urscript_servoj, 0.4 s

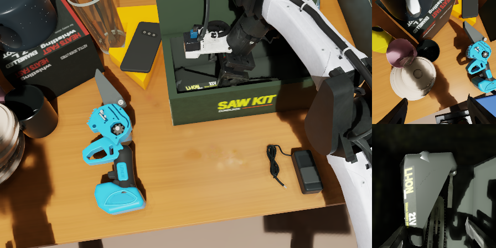R joints 23 148 145 -81 -24 -75, 449 -37 85, -7 42 -90, 99 16 0, 75. L joints 26 76 94 -86 17 35, 253 373 295, 45 -10 -89, -21 -98 1, 74. Camera -1 -1 711, 45 4 -89, 3 -100 -4
servoj([0.4016, 2.5869, 2.5256, -1.4096, -0.4197, -1.3113]) # right
rq_move(48) # right
servoj([0.4591, 1.3272, 1.6327, -1.5043, 0.3009, 0.6163]) # left
rq_move(48) # left

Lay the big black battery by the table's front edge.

servoj([0.4685, 2.6014, 2.4971, -1.3105, -0.4826, -1.2108]) # right
rq_move(47) # right
rq_move(50) # left
